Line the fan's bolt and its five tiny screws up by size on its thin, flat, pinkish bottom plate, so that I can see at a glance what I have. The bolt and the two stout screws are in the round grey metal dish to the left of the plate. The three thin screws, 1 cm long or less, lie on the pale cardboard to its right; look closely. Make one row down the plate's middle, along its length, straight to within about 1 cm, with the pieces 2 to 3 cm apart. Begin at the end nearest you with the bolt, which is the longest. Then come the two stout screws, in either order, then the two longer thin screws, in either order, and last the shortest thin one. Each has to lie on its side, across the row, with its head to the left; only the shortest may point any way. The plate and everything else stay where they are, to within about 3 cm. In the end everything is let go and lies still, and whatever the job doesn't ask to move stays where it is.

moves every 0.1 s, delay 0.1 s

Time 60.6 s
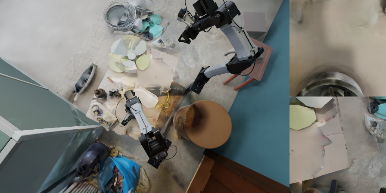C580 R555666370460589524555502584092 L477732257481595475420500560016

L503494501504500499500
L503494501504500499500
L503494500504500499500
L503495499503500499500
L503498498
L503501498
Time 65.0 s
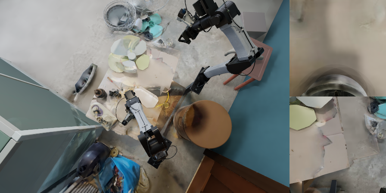C580 R555666370460589524555502584092 L478735257483595474420502560009

L503514491494500497500
L503514491494500497500
L503514491494500497500
L503514491494500497500
L503514491494500497500
L503514491494500497500
L503514491494500497492
L503514491494500497492
L504514491494500497495
L504514491494500497495
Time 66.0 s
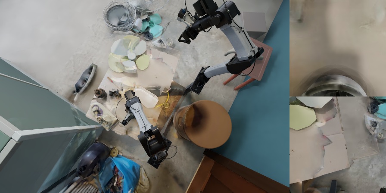C580 R555666370460589524555502584092 L478735257483595474420502561006

L504514491494500497495
L504514491494500497495
L504514491494500497495
L504514491494500497495
L504514491494500497495
L504514491494500497495
L504514491494500497495
L504514491494500497495
L504514491494500497495
L500494496500500502495
L496474501506500506495
L497468500507500506495
L496463500506500506495
L501459500504503505495
L505455504503507505495
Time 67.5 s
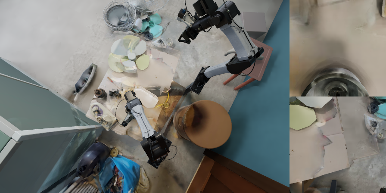C580 R555666370460589524555502584092 L478728255481595477420499561006

L509457516505524508495
L513463524506541510495
L515473524503552510495
L517483515498556510495
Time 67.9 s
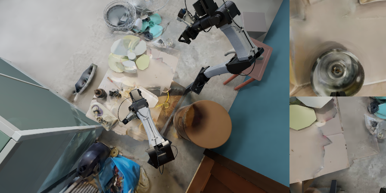C580 R555666370460589524555502584092 L483717260471595488438491578006

L517490512495558510495
L518493512493560510495
L518495513493561509495
L519497514492561509495
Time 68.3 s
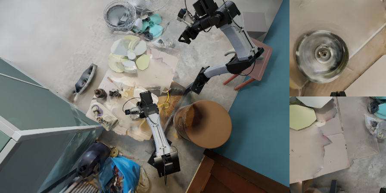C580 R555666370460589524555502584092 L489715266463593507485487598006

L522498514493562509495
L525500515493563508495
L527501515494564507495
L528501517494564506495
